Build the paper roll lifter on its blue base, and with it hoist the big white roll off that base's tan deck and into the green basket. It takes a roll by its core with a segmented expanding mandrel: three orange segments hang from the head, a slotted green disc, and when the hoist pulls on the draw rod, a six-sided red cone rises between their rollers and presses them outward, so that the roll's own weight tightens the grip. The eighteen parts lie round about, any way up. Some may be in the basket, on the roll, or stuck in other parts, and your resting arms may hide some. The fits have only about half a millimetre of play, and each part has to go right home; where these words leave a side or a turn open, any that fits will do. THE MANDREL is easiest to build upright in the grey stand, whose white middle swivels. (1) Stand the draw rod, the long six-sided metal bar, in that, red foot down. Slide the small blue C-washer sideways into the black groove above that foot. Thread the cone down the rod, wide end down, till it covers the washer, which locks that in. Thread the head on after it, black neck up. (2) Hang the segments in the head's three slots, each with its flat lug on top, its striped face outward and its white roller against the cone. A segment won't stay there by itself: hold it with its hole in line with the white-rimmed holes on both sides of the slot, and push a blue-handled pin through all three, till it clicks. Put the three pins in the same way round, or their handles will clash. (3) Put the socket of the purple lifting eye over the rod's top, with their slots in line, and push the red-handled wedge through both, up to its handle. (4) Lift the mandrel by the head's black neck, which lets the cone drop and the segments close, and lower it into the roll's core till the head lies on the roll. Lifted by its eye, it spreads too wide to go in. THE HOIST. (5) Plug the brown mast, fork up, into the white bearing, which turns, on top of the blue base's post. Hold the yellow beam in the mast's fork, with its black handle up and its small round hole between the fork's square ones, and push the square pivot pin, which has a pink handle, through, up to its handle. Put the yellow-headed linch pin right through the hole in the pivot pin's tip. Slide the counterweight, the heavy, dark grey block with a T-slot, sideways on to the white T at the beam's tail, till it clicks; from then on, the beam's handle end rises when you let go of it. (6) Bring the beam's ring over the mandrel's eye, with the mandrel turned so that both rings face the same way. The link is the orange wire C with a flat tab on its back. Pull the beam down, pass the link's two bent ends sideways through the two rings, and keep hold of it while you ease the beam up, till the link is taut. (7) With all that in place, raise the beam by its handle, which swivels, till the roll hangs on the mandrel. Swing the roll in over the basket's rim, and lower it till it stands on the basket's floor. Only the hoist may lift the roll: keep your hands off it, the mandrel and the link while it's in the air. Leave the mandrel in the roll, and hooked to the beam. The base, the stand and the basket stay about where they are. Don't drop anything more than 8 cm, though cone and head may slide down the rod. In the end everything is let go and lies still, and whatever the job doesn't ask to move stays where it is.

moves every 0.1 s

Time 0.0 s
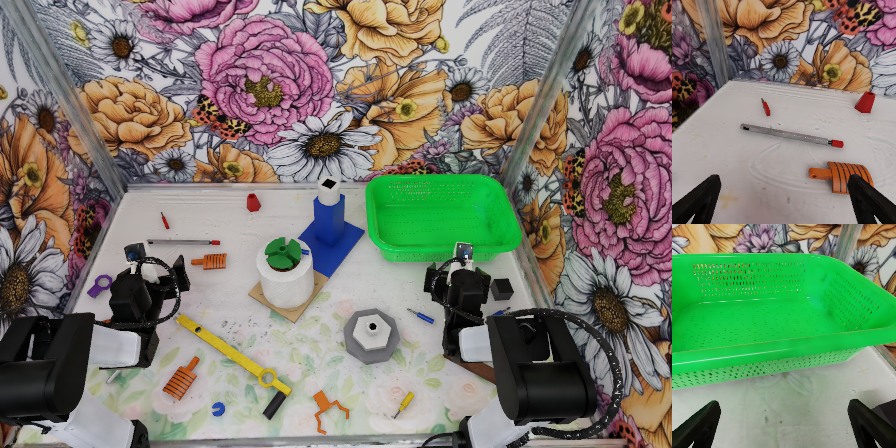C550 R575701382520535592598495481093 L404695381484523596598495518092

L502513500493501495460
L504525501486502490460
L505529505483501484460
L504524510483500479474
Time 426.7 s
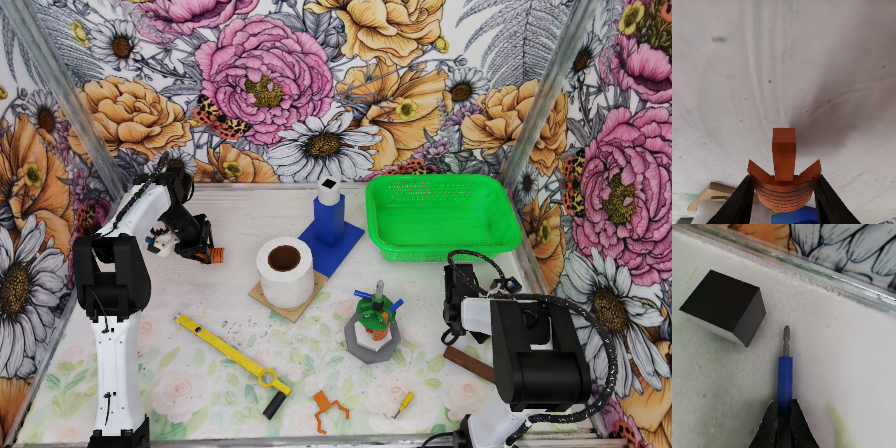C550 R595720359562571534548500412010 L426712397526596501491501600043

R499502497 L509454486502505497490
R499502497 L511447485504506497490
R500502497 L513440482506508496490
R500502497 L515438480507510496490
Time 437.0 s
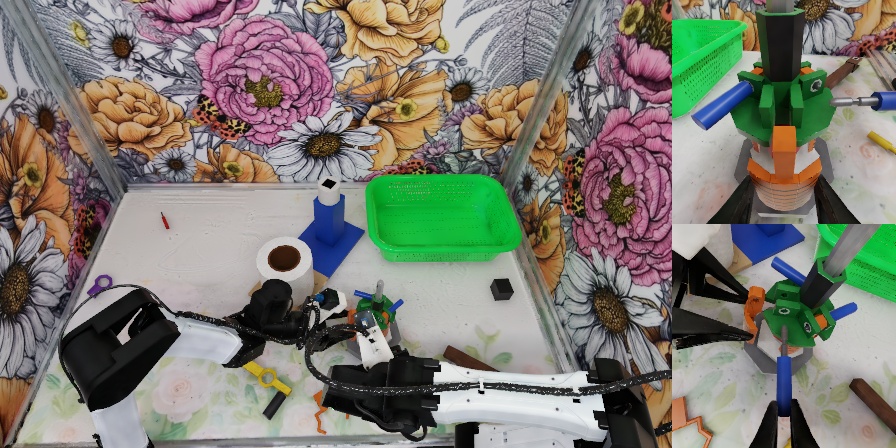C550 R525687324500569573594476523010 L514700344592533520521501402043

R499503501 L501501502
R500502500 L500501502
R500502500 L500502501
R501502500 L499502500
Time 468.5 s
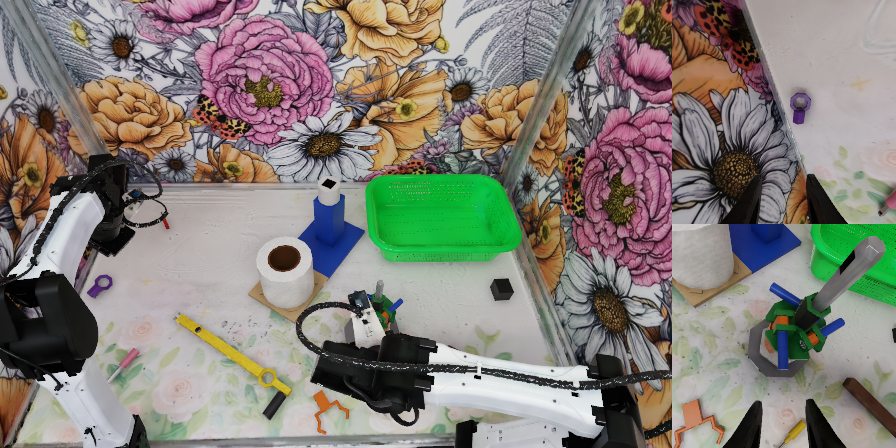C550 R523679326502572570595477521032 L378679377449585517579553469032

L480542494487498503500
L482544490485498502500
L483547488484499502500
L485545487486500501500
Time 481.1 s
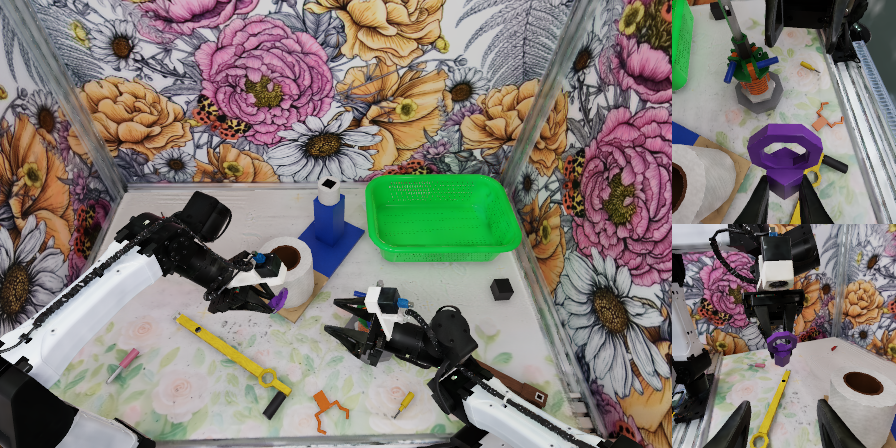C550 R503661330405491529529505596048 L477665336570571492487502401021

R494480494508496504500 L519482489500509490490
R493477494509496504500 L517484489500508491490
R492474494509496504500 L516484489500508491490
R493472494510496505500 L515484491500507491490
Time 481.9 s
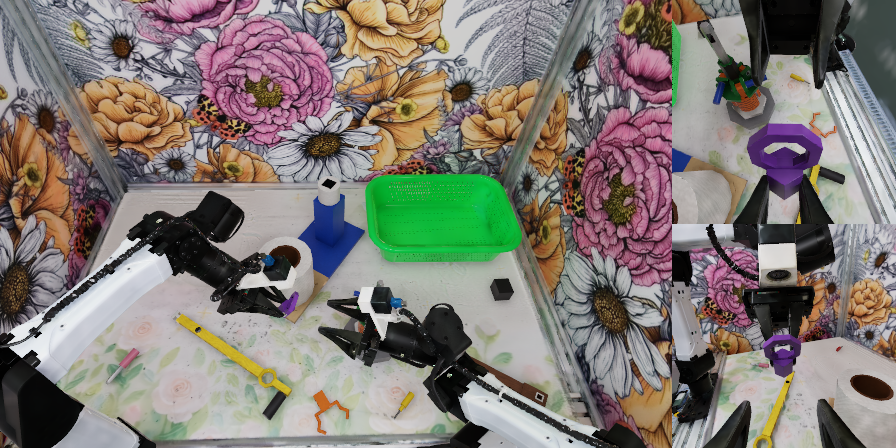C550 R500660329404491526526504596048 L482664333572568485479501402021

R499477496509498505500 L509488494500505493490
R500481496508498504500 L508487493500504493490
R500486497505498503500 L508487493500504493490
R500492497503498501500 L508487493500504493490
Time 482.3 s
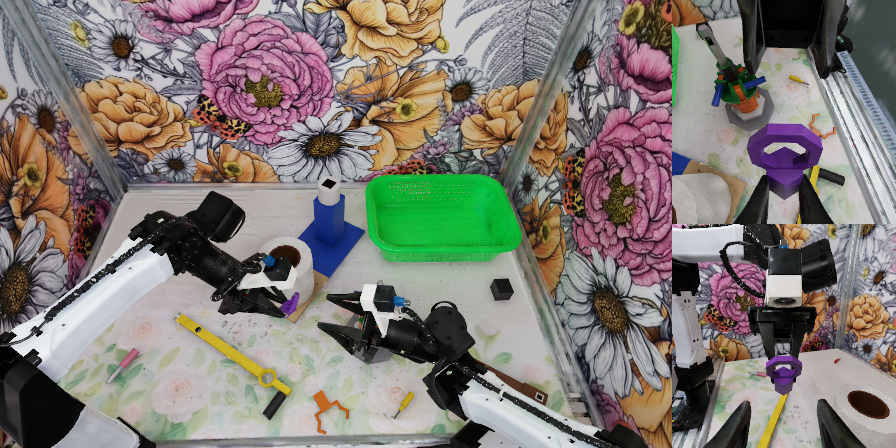C550 R500655329404486525525499597048 L483664332573567484478501403021

R500497497 L507488495500504494490
L505490497501502495490
L503494499501501497490
L501498499
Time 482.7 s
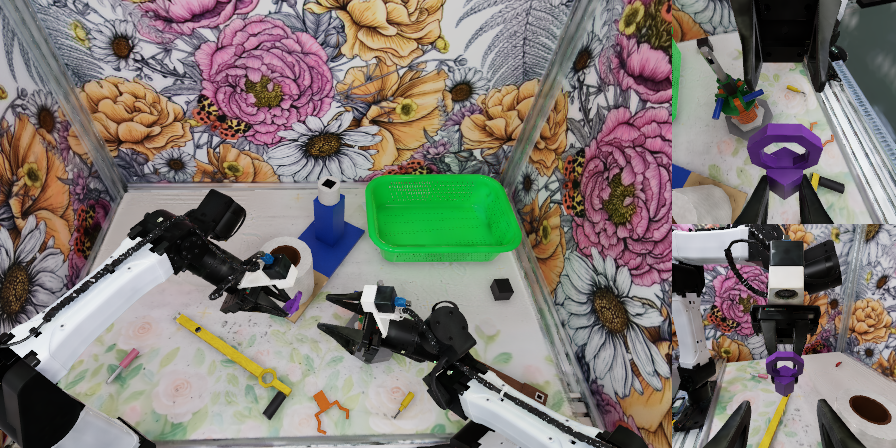C550 R500654328404485523524498597048 L485661331575563482475502403021

R500502501
R500502501
R500502501
R500502501
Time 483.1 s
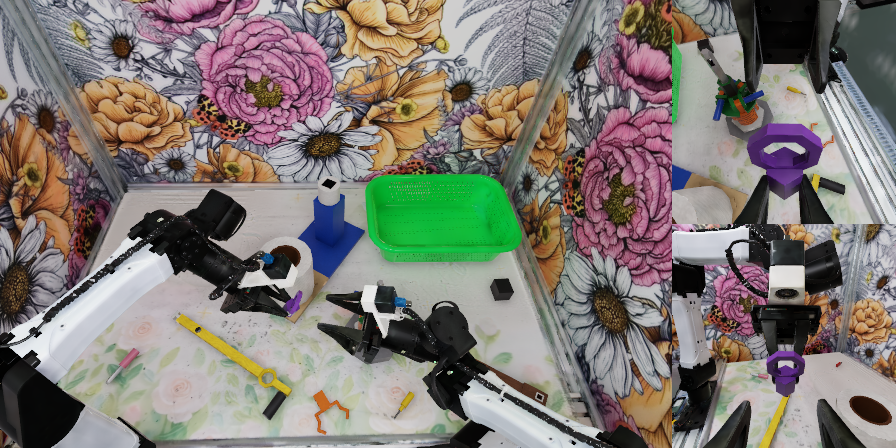C550 R500654328404485523524498597048 L485661332576563482475503403021

R500502501
R500502501
R500502501
R500502501
hold
L499502500
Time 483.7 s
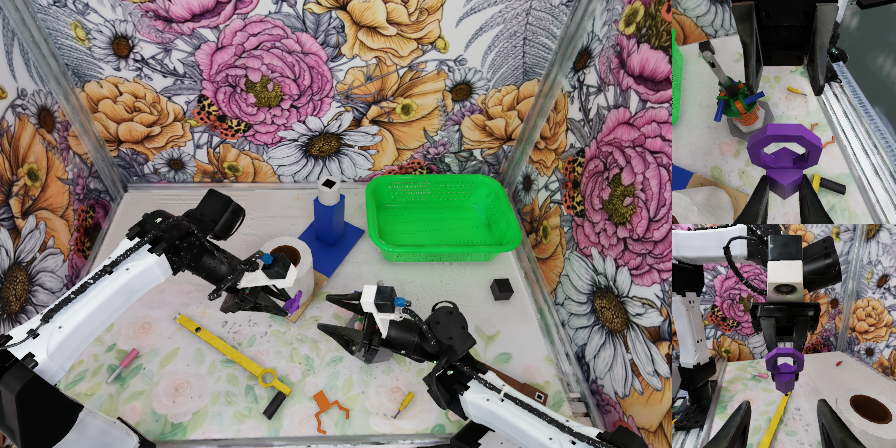C550 R500655328404486523524498597048 L485660331576563483475503403021

L499503500
L499502500
L499502500
L499502500
L499502500
R494498506500503500500 L499502500
R488496512500506500500
R490496513500506500500
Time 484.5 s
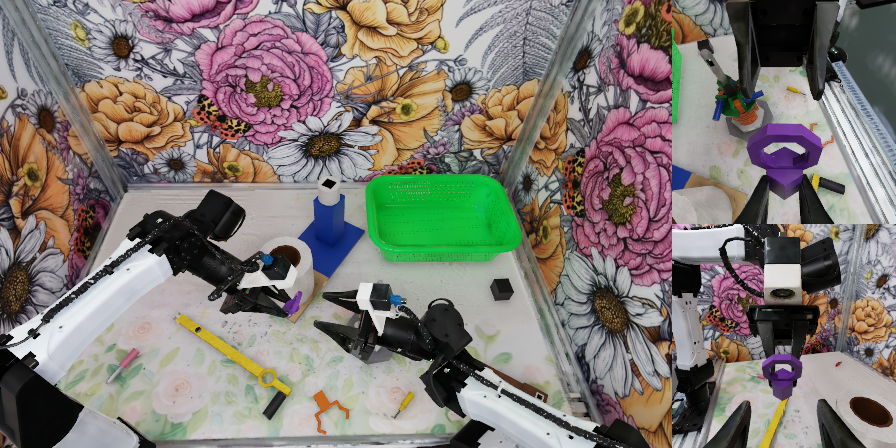C550 R498654329404486524525498597048 L485661331576563482475503403021

R488497510500505500500
R488496507501503501500
R485496504
R489496504
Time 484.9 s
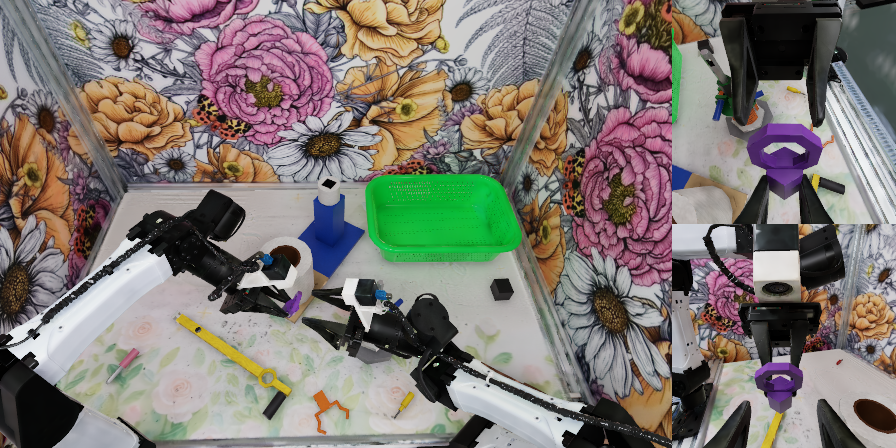C550 R493655330404488525525500597048 L485661331576563483475503403021

R492493503502502502500
R493491503503501502500
R492491503503501502500
R492492502503500502500
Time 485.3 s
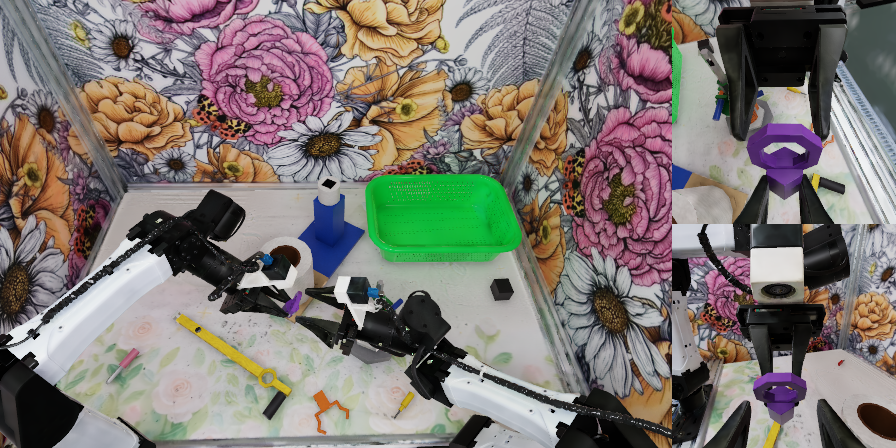C550 R491654331404489525525500597048 L485661331576563483475503403021

R492493501502500502500
R493493501502500502500
R496492500503501502500
R498493501503501502500
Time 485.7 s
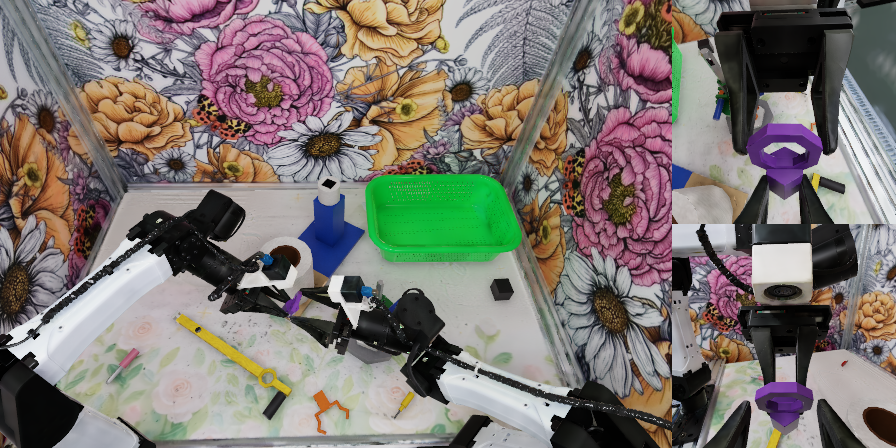C550 R489654331403489523523500597048 L485661331575563483475503403021

R499494501503502502500
R500494501502502502500
R500494501502501502500
R500494501502501502500
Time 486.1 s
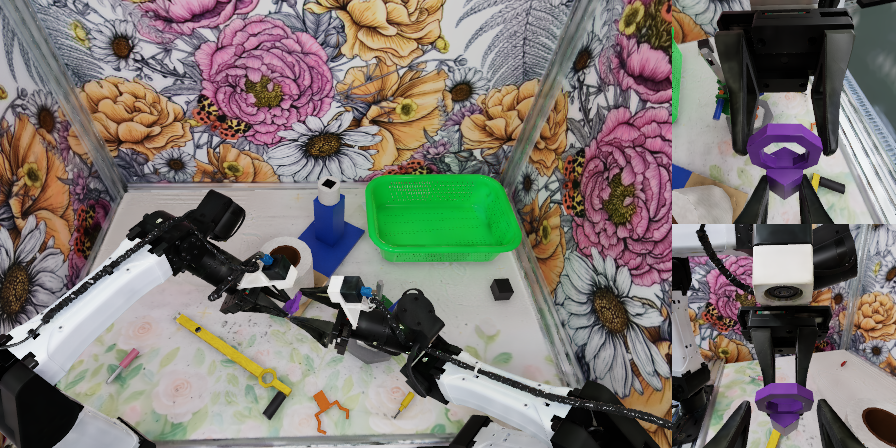C550 R488654331403489523524500597048 L485661331575563483475503403021

R500494501502501502500
R500495501502501502500
R500497500
hold
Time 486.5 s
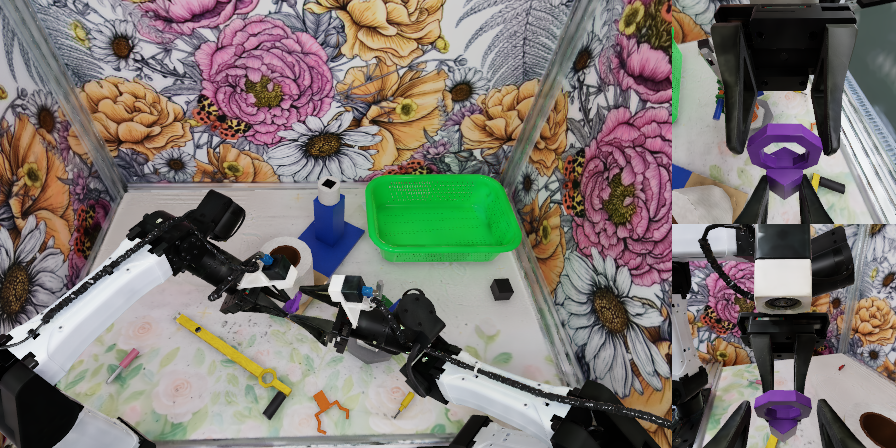C550 R488653331404487524525498597048 L485661331575563483475503403021

hold
hold
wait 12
R500502501
R499503501
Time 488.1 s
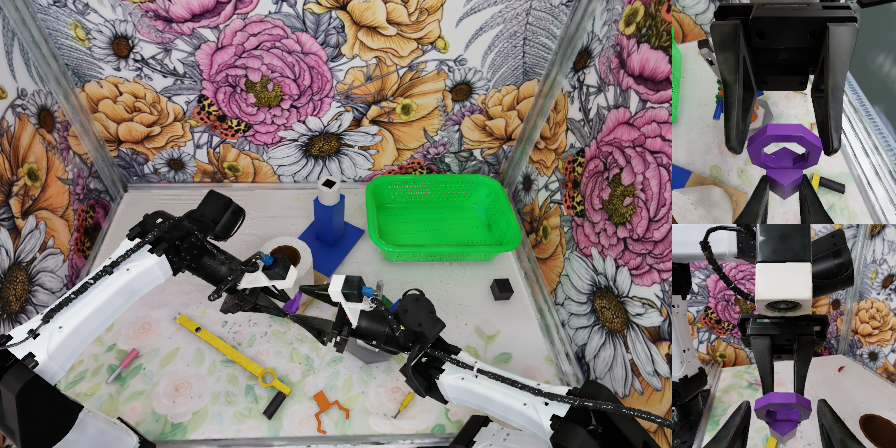C550 R488653331404487524525498597048 L485661331575563483475503403021

R499503501
hold
hold
hold
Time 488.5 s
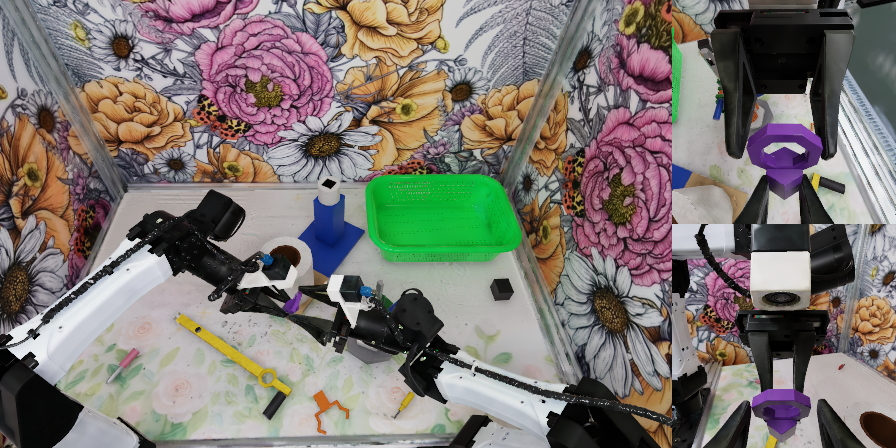C550 R488653331404487524525499597048 L485661331575563483475503403021

hold
hold
hold
R501500499499500500460
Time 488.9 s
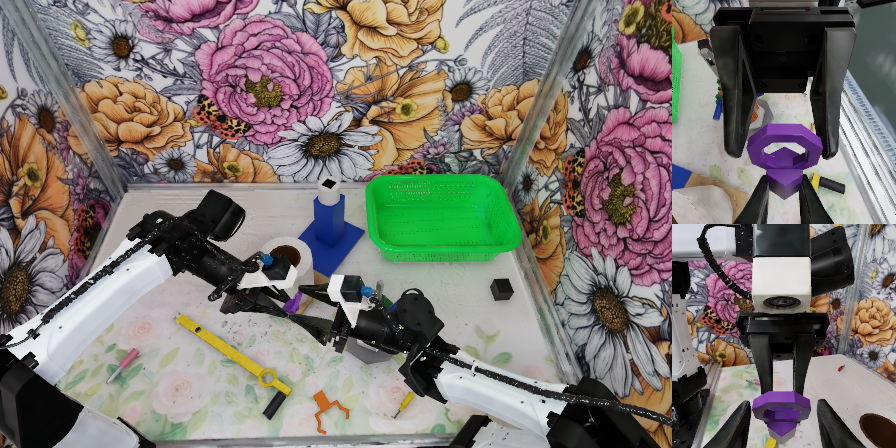C550 R488653331404487524524498597043 L485661331575563483475503403021

R501501499499500500460
R501501500499501500463
R501501500499501500463
R501501500499501500463
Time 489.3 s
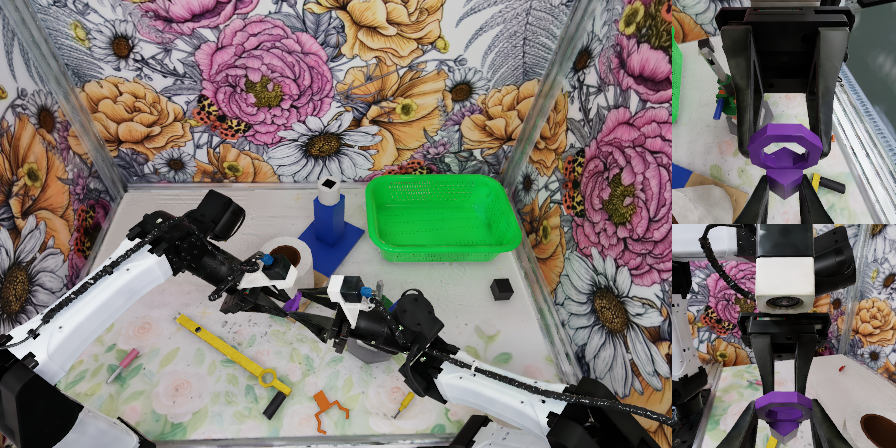C550 R488653331404486524524498597037 L485661331575563483475503403021

hold
hold
hold
hold
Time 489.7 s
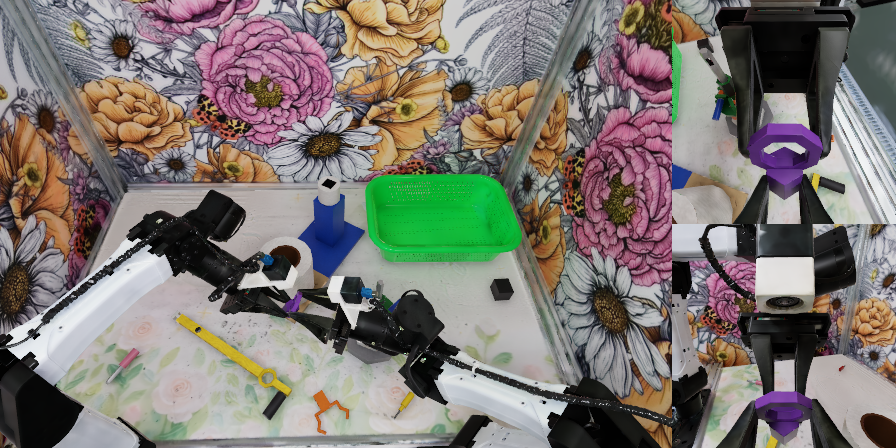C550 R488653331404486524525498597037 L485661331575563483475503403021

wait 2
L501499500500500500514
L500500500500500500512
L500500500500500500510
hold
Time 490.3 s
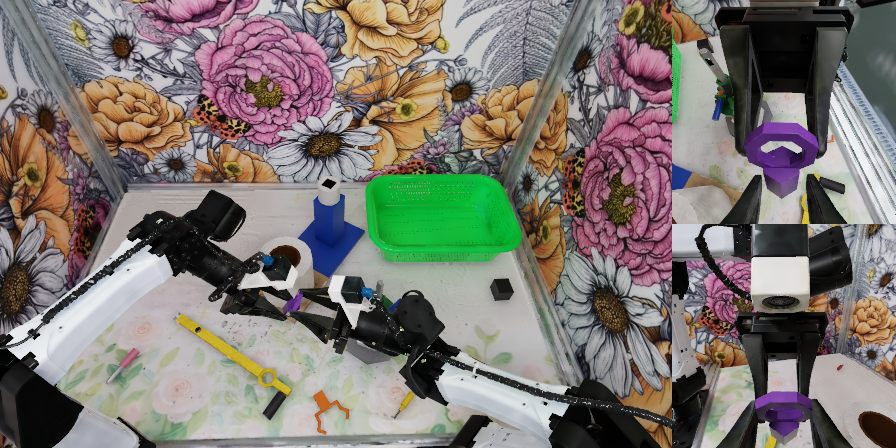C550 R488653331404487525526499597037 L485661331575563483475503403032

hold
hold
L492498496497501502500
L485497493494501503500
L484496493494501503500
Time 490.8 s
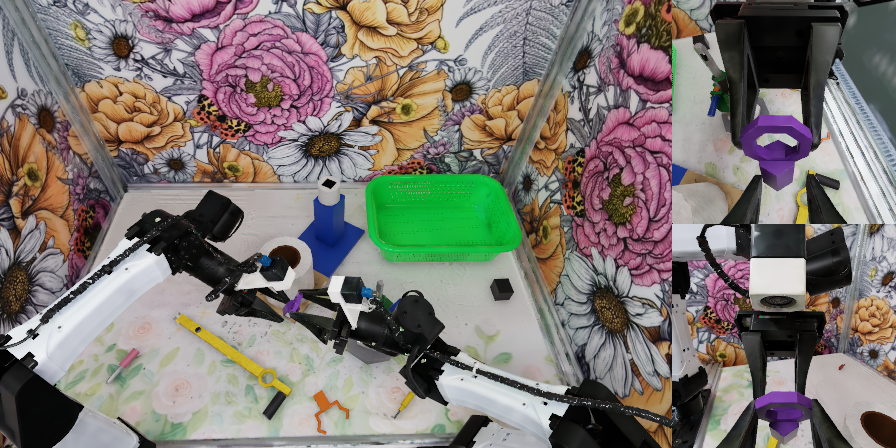C550 R488653331404487525525499597037 L482661330574565481475500403032

L484490499497500501500
L487485505500500499500
L491483509503501497500
L495485510504501496500
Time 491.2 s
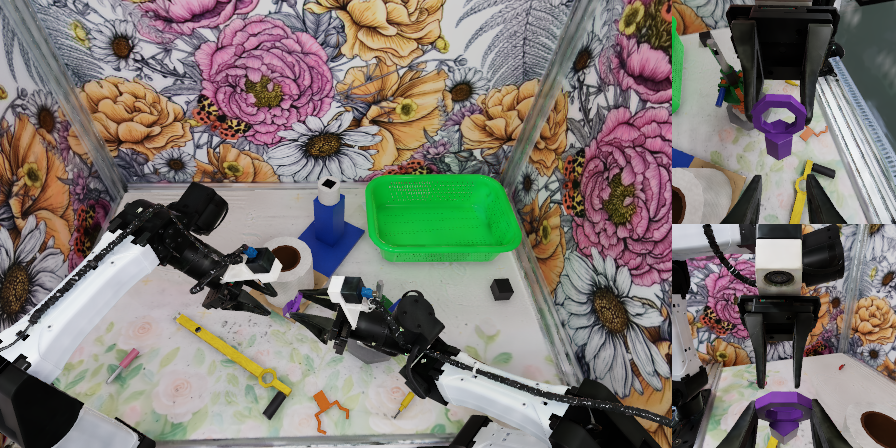C550 R488653331404487525525499597037 L478657331574565483477501403032

L499492506502502497500
L501497504
L503498503
L503498503
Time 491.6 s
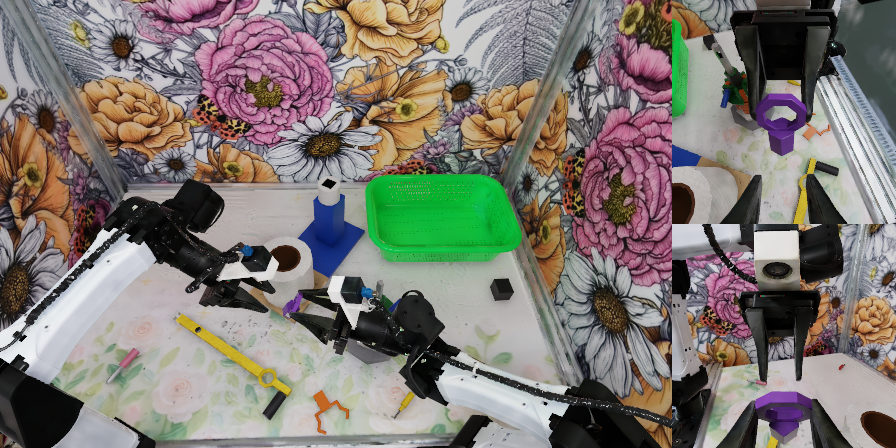C550 R488653331404487525525499597037 L477656332574565484476504403032

L503498503
L503498503
L502499503
L501499502
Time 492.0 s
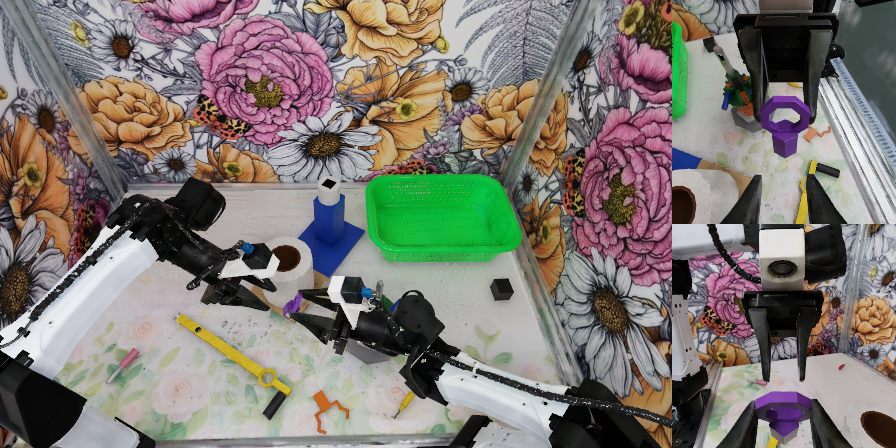C550 R488653331404487525525499597037 L478656333575564484476504403032

hold
hold
hold
hold
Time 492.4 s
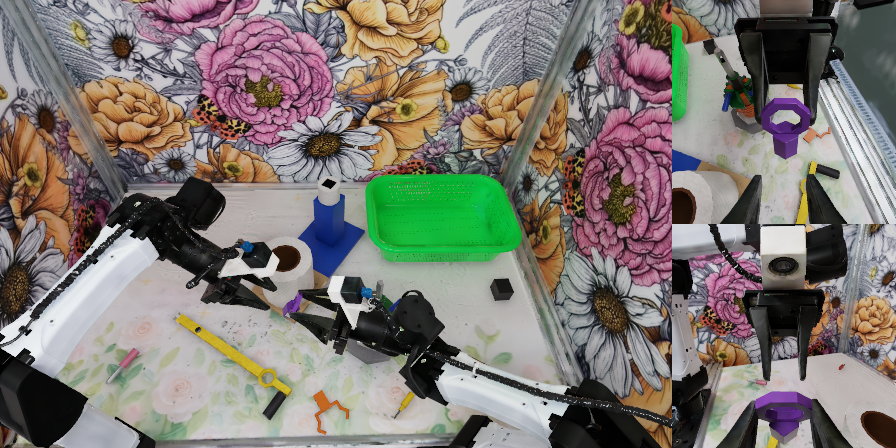C550 R488653331404487525525499597037 L478655333575563483475503403032

hold
L494503510502493506506
L487506521504487511506
L481506529505481514500
L478505533506478514500
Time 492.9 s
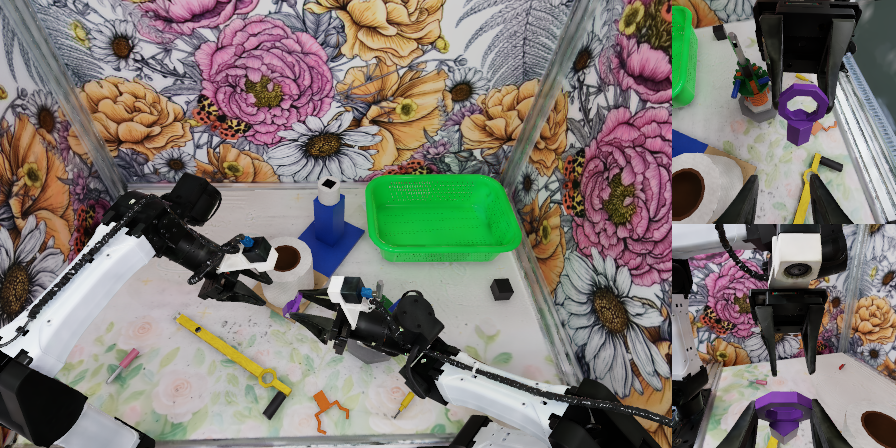C550 R488653331404487525525499597037 L476656336573567488482503402037

L475503535505475513500
L473499537506473512500
L471495539507471511500
L471493539508471511500
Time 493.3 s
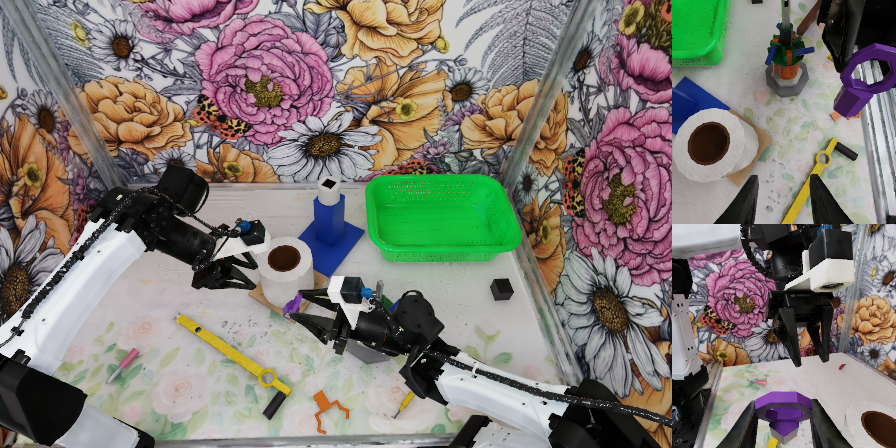C550 R488653331404487525525499597037 L468658346565576506506503400037

L470492540508470510500
L469492542508469509500
L467492544509468507500
L467491545509468506500
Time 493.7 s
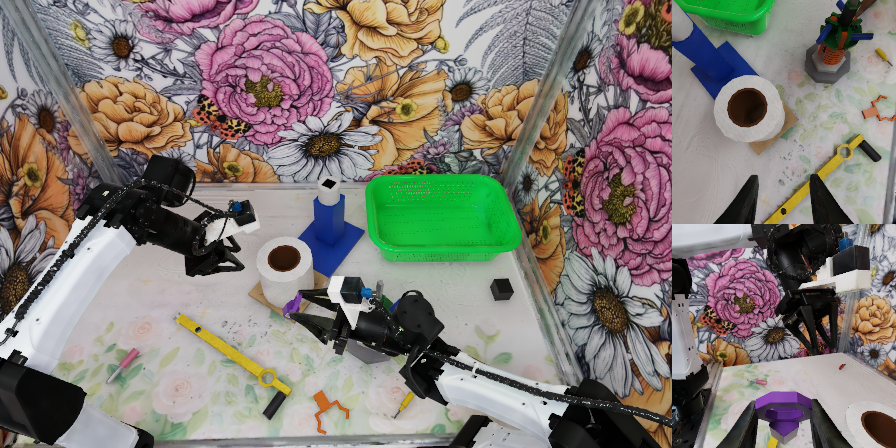C550 R488653331404487525525499597037 L460657356555580523532506405037

L467490546510468505500
L467489547511468505500
L466495548510468505500
L465501549509467505500
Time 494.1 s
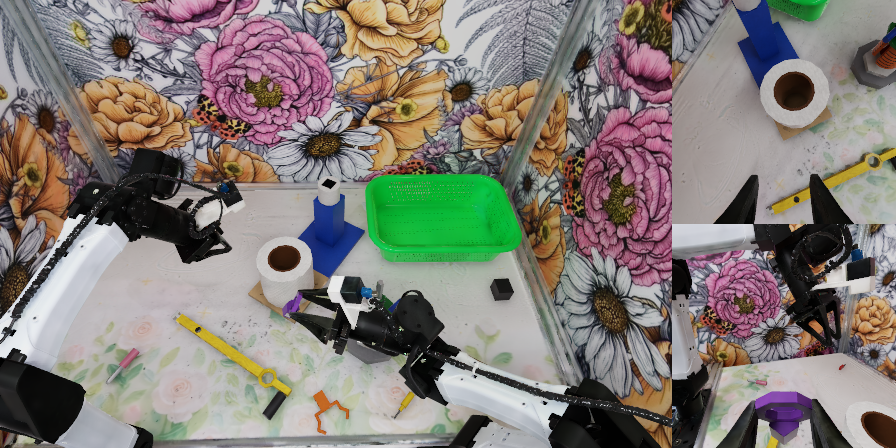C550 R488653331404487525525499597037 L451657366543581540555512417037

L464502551510467503500
L464503552510467503500
L472503541509475502500
L473502541510475502500
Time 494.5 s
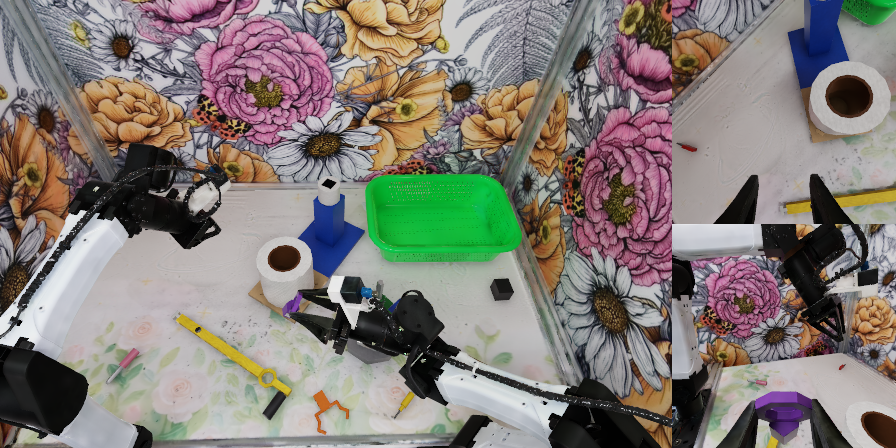C550 R488653331404487525525499597037 L443658376531580551572516432037

L471502543511474501500
L474501538510477501500
L471503542511476500500
L469503544512474500500
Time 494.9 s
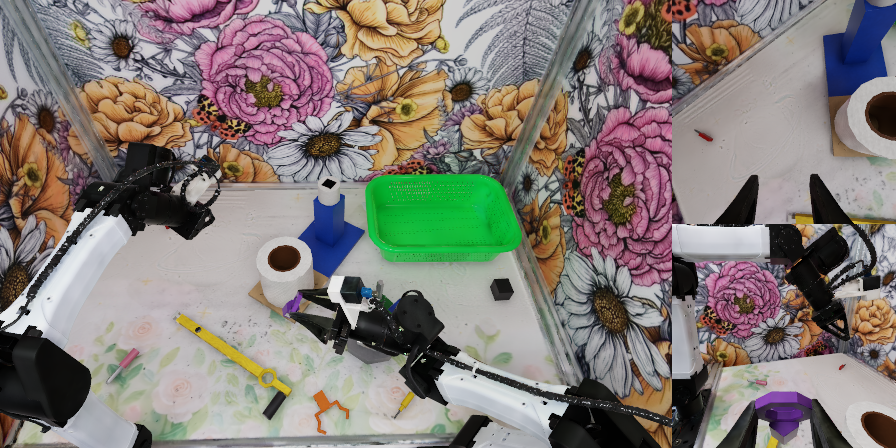C550 R488653331404487525525499597037 L436660386520577561584519448037

L473502539511477500500
L471503541512476500500
L469503543514475499500
L471502539514477499500
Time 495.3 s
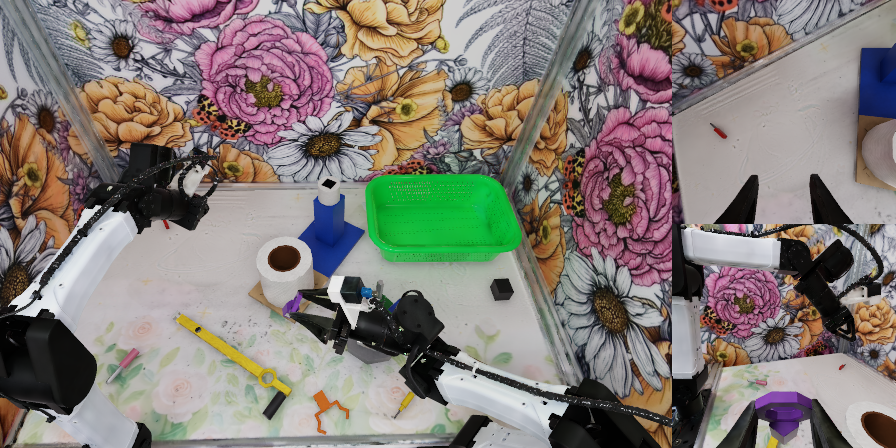C550 R488653331404487524525499597037 L430664395510573567591520465037

L469505541515476498500
L469506542516475498500
L471504539516477498500
L469508538516476498500
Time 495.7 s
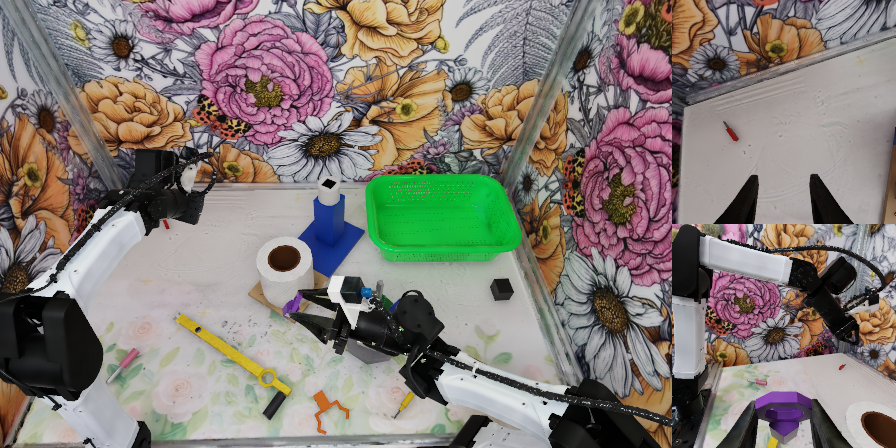C550 R488653331404487524525499597037 L424670404500569573596519482037

L468510537517476497500
L468510535517477497500
L467514533517476497500
L466515531517475497500
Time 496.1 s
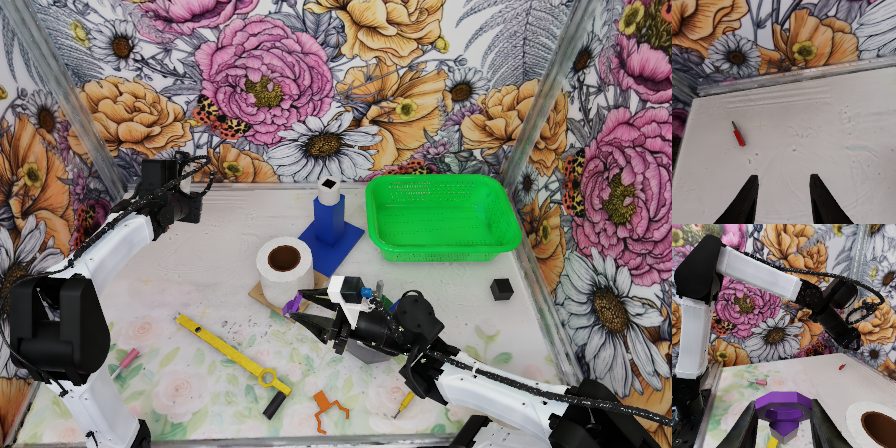C550 R488653331404487524525499597037 L417678412489564576599517499037

L468512527517476497500
L466514524518476497500
L464515522519475497500
L466511519518477497500
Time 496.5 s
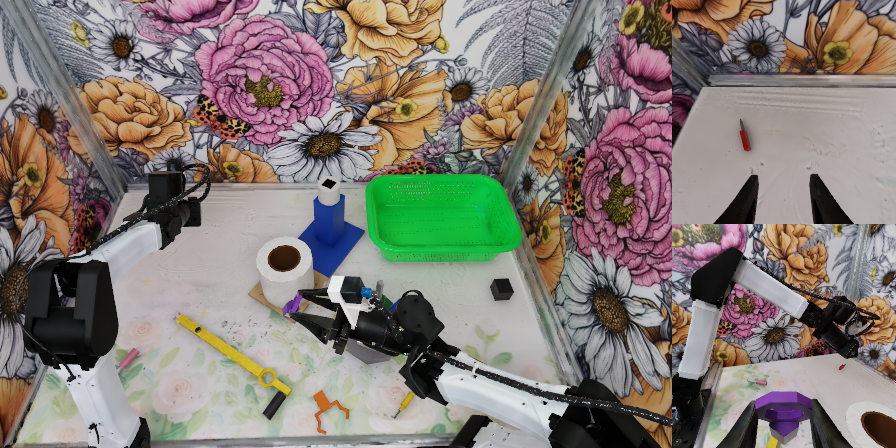C550 R488653331404487524525499597037 L410689417478559578598513517037

L465513515518476497500
L464513512519476496500
L467510509518478497500
L469516506516480496500
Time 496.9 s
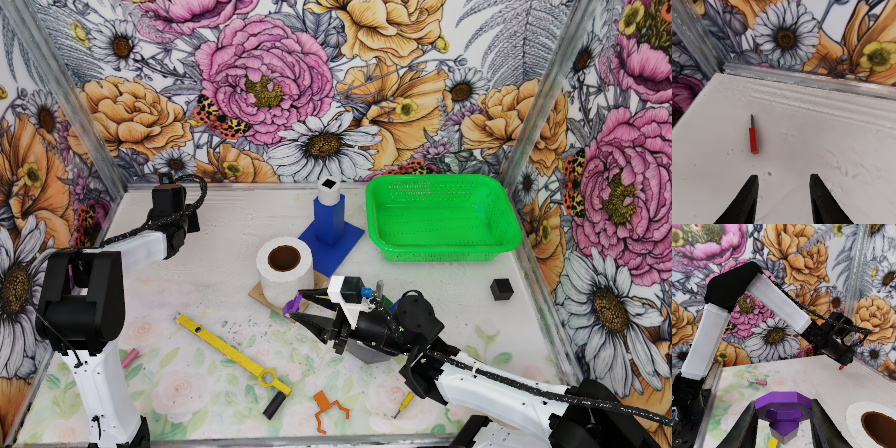C550 R488653331404487524525499597037 L403699419469554578594508533037

L472519503515481496500
L475517501513483496500
L478518498509485498500
L481515496507487499500
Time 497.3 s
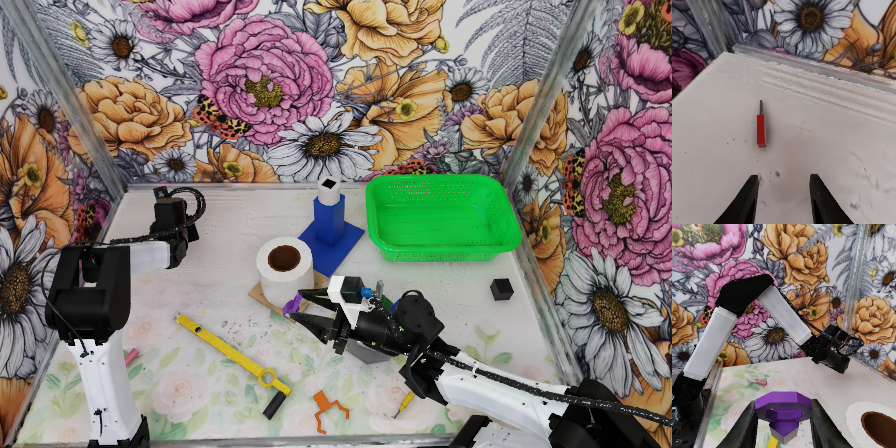C550 R488653331404487524525499597037 L398709419464554576591503541037

L483512495506489500500
L484511494504490500500
L484510494504490501500
L486505496504491501500
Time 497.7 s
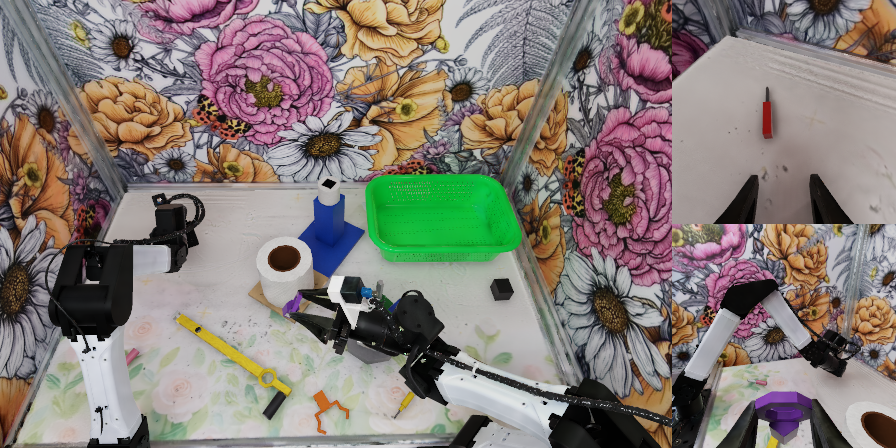C550 R488653331404487524525499597037 L396714418463555574590502544037

L486501499505491502500
L485496503506492502500
L485493506507491502500
L484490509508491503500
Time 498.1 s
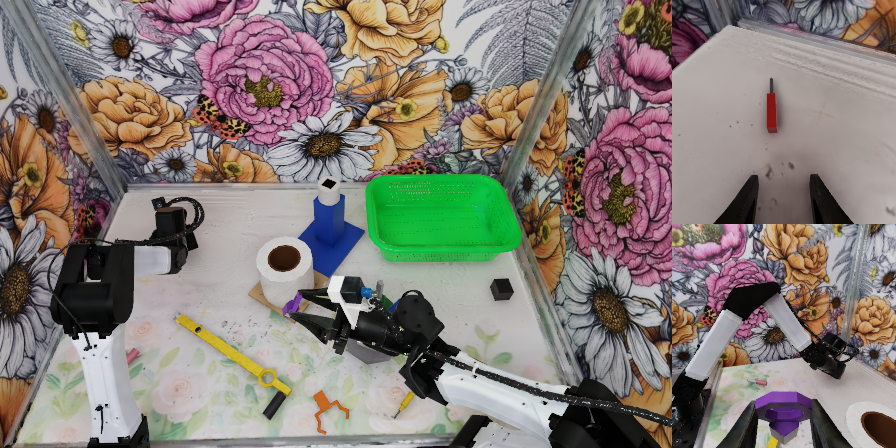C550 R488653331404487524525499597037 L395717417462557573589502545037

L485486512509492503500
L486484512510492503500
L486484509509492503500
L488484507509492503500
